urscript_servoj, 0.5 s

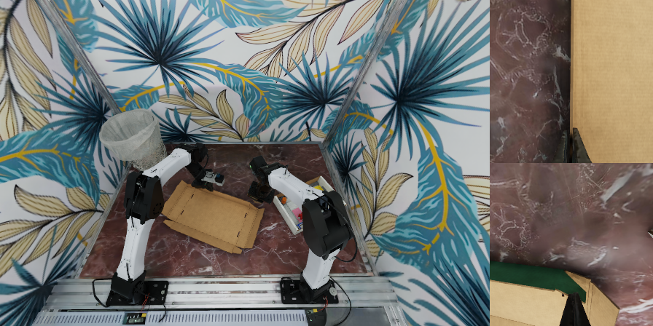R joints 25 107 80 -54 -6 47, 332 -129 66, 7 17 -98, -37 -91 -18, 0. L joints -20 137 119 -75 26 90, 402 87 43, -21 -39 -90, -93 35 6, 3. Camera -38 -64 798, 62 -1 -78, -1 -100 1
servoj([0.4324, 1.8601, 1.3893, -0.9480, -0.1127, 0.8163]) # right
rq_move(255) # right
servoj([-0.3415, 2.3888, 2.0823, -1.3150, 0.4476, 1.5777]) # left
rq_move(247) # left

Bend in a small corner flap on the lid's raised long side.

servoj([0.4894, 1.8328, 1.2354, -0.8299, -0.1062, 0.8734]) # right
rq_move(255) # left
